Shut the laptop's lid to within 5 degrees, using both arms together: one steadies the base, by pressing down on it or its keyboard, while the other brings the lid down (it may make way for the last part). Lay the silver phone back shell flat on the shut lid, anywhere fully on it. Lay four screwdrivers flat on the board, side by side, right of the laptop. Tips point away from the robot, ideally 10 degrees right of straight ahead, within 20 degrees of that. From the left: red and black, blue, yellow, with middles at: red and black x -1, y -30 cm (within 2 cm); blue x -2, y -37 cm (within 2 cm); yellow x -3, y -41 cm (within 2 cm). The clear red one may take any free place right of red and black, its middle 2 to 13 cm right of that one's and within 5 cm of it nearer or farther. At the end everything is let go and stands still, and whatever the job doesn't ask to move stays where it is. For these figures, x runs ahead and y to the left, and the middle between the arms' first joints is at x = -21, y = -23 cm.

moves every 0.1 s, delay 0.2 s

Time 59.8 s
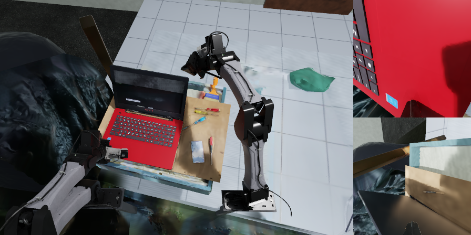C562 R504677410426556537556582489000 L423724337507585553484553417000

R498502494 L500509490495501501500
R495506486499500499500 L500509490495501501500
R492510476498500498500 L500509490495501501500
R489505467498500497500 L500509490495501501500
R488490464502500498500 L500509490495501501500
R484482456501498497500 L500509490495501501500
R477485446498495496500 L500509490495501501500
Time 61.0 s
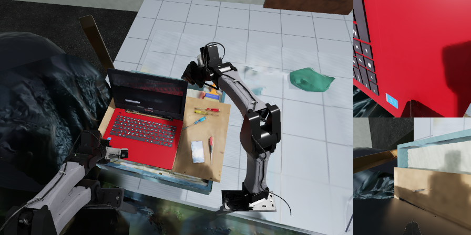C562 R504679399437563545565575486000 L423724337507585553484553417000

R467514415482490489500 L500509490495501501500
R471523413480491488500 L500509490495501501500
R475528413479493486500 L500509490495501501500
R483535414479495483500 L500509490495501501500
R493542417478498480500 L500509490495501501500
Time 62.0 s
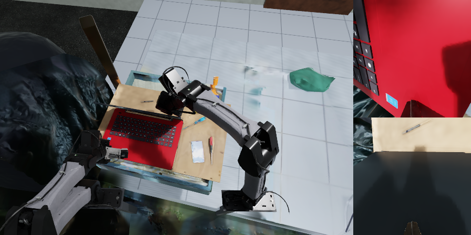C562 R482683357453584527584552485000 L423724337507585553484553417000

R511541444485501480500 L498492483495501501500
R513547446484500480500 L494478468495501501514
R514555446483499478500 L490465456496501501506
R516559448482499478500 L490455459497501500510
R518560452483499477500 L492456462495501500505
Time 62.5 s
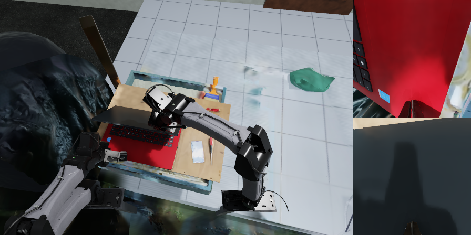C562 R479691343465591522590539482000 L422722332506586551483551416006

R520559458484500478500 L497465468492502499525
R522557462486500478500 L501468475493502498520
R524554466487500478500 L503465483496502498530
R526552469488500478500 L504462488498502498521
R527548473488500478500 L504461491498502498530
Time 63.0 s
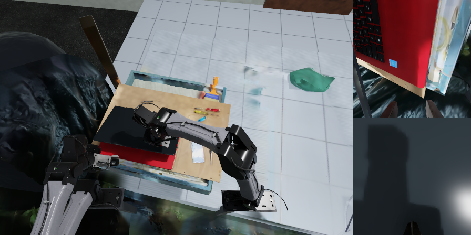C562 R476708332479597510595523480000 L419707323504586551482551416037

R528544475489500479500 L503463491497501498520
R530538477490500480500 L503467491497501498525
R532538477490500480500 L503469491498501497515
R535534476490500480500 L503476491498501497512
R537533476489500479500 L503482492498501497505
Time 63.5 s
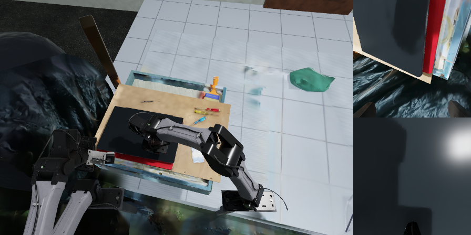C562 R475719328488599505597513480000 L419694322504586551482550416080

R537529476490500480500 L504488493498502497500
R538526476490500481500 L504491494499502497500
R538526477491500481500 L505491495
R538526476490499481500 L505491496
R538526476490499481500 L505491497
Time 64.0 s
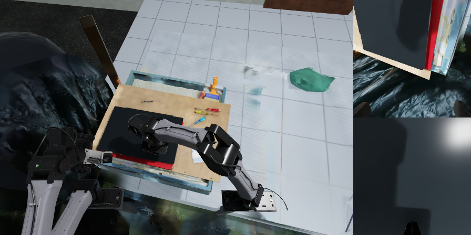C562 R475722328490599504597510479000 L419690321505587549482549414091

R537526476490499481500 L504490497
R538525476490499481500 L504492498
R537525476490499481500 L503495498
R537525476491499482500 L501499498
R538525476491499482500
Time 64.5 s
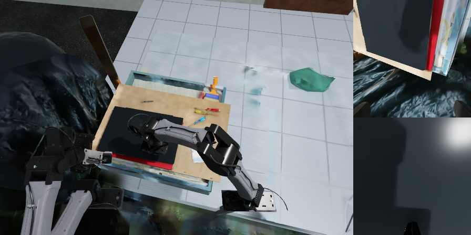C562 R475722328490599504597510479000 L420688320507587549482549415091

R538526477491499482500
R538526476490499482500
R538526476490499482500
R533514479492499484500
R529503482493500486500
R521482488496500491514
R513461493498499496505
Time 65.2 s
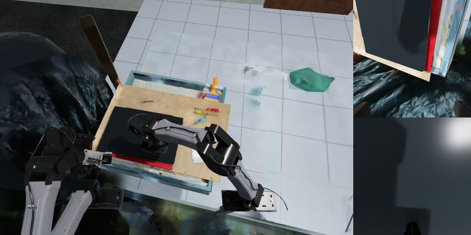C562 R475722328491599504597510479000 L420688320508587548482549415091

R520455498500497499510
R533457499500495499506
R561471496499491495526
R580484495497487493520
R591496495496485491531
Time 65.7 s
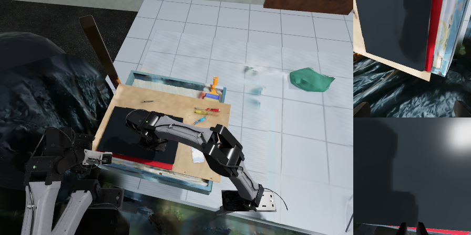C562 R475713329487599505597513482017 L420688320508587549482549415091

R586500496497483492521
R577500495498481494528
R571499495498481496518
R560498495499483496519
R553499494499484496511
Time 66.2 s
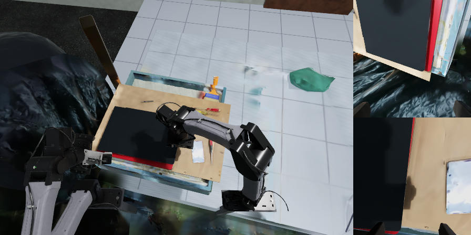C562 R504713331494600501600506494065 L420688320508587549482549415091

R540499491498487496509
R532498490498489496500
R524497490498493497500
R520496489498495497500
R518496488498497497500
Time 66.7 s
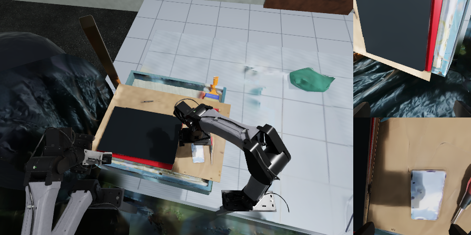C562 R516714333495600501600505507083 L420688320508587549482549415091

R517496488498498497500
R518496488498498497500
R518496487498498497500
R515496489498499497500
R511498492498499497500
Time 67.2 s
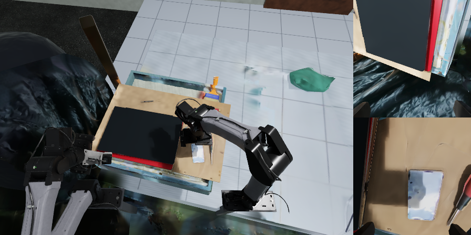C562 R518714333494600501599505510083 L420688320508587549482549415091

R508500493497499496500
R507502494498500497500
R504501496
R502501498
hold
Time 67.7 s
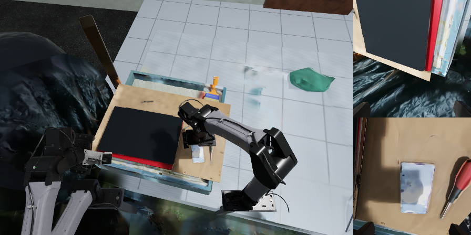C562 R521713331496600500599504511083 L420688320508587549482549415091

hold
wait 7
R500511506500503500495
R500522510500505500495
R500533512500506500495
R499542511500506500500
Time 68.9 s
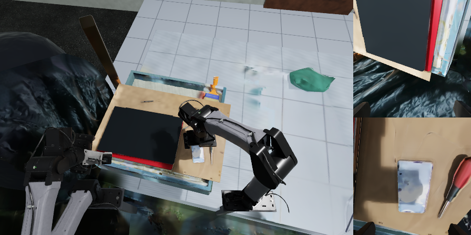C562 R522713331497600499599503510080 L420688320508587549482549415091

R498542509500504500500
R496536508
R495528509
R495524508
R497523505
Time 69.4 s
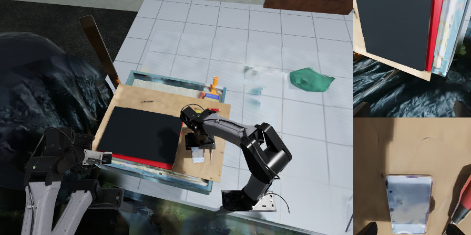C562 R523724332498600499600502506077 L420688320508587549482549415091

R499523503499502499500
R500522502498502499500
R501520501497502498500
R501517500498501498500
R501515500
